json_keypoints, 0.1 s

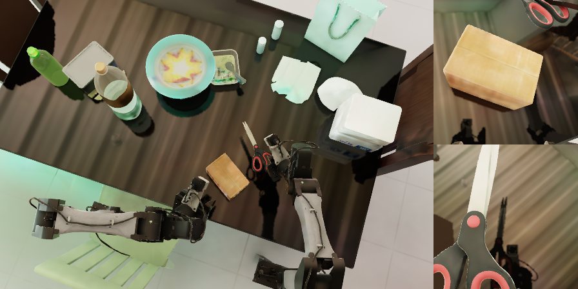R 372 -135 118, 40 47 -79, 75 -67 -2, 11. L 165 31 192, 64 -34 -68, -25 -94 24, 55. Camera 100 -29 1249, 22 7 -97, 31 -95 0
{"right": {"points": [324.4, -190.9, 212.6, 360.5, -124.3, 118.2, 384.0, -145.3, 117.6]}, "left": {"points": [88.0, 72.3, 274.3, 156.1, -4.2, 201.4, 174.5, 66.3, 183.3]}}

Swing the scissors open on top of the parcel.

{"right": {"points": [296.3, -178.5, 248.4, 345.2, -116.7, 157.4, 359.0, -131.2, 157.2]}, "left": {"points": [92.1, 76.3, 270.0, 159.4, -5.7, 202.8, 180.7, 62.6, 182.0]}}
